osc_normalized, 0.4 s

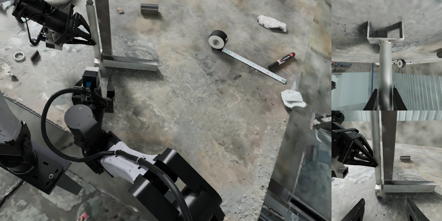R 269 242 112, 90 43 -9, 44 -90 0, 55. L 363 326 117, 38 -69 -62, 88 47 2, 20. Camera 2 -3 716, 42 6 -91, 46 -88 15

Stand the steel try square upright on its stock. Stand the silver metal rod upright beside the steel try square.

[0.000, 0.000, 0.000, 0.000, 0.000, 0.000, -0.21, 0.001, -0.001, 0.005, 0.000, 0.000, 0.000, 1.00]
